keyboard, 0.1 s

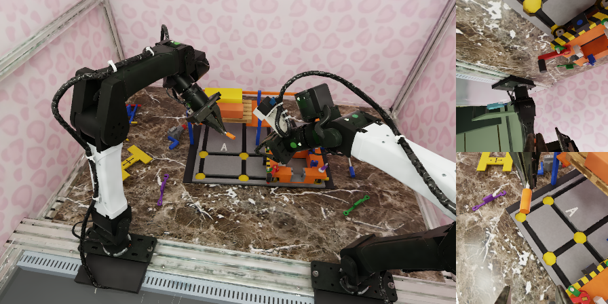R 91 521 495, -65 66 39, 57 8 82, 36. L -15 530 564, 63 70 -34, 65 -22 73, 3. Camera 746, 0 74 67, 100 0 0

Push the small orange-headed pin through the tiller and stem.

R> x2 L> d5 f6 s2 k2 x3
